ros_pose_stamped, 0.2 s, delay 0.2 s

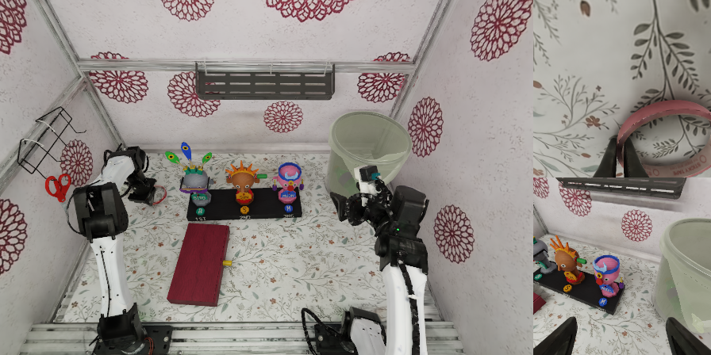R 297 -283 310, 87 37 -32, 40 -92 0, 81. L 467 386 17, 1 0 -100, 99 -15 1, 5. Camera -134 -58 887, 64 -1 -77, -1 -100 1
right_pose: {position: {x: 0.2974, y: -0.2833, z: 0.3101}, orientation: {x: -0.797, y: -0.166, z: -0.570, w: 0.116}}
right_gripper: {position: 0.0807}
left_pose: {position: {x: 0.4670, y: 0.3858, z: 0.0168}, orientation: {x: 0.759, y: 0.651, z: 0.003, w: 0.001}}
left_gripper: {position: 0.0055}

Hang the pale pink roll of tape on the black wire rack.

right_pose: {position: {x: 0.2973, y: -0.2832, z: 0.3099}, orientation: {x: -0.797, y: -0.166, z: -0.570, w: 0.116}}
right_gripper: {position: 0.0805}
left_pose: {position: {x: 0.4535, y: 0.3878, z: 0.0747}, orientation: {x: 0.755, y: 0.654, z: 0.030, w: -0.030}}
left_gripper: {position: 0.0000}
